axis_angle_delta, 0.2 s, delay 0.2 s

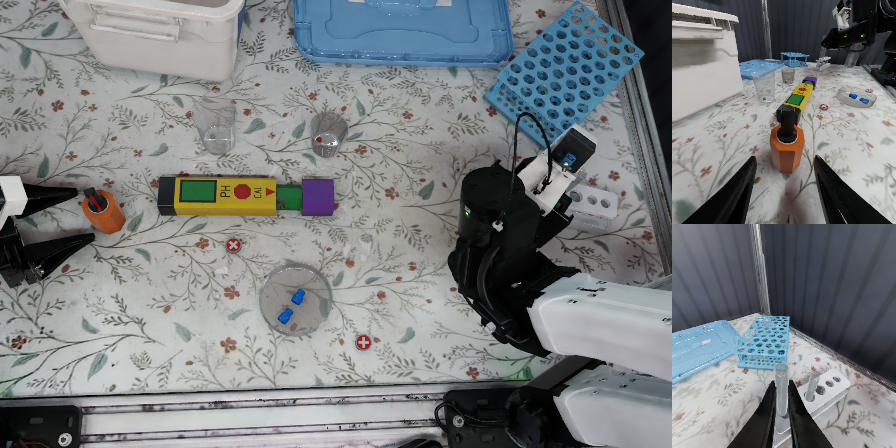R 285 -329 122, 74 -65 -18, -66 -75 0, 12. L 246 229 41, 39 -90 -20, -92 -40 0, 58. Camera -1 3 694, 34 -12 -93, -4 -99 11

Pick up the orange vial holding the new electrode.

right position: 0.0 -0.1 -2.2; rotation: -0.74 0.55 -0.39 0.4; gripper: 0.0
left position: 0.4 -1.6 -0.6; rotation: 0.29 0.09 -0.95 1.7; gripper: 5.8
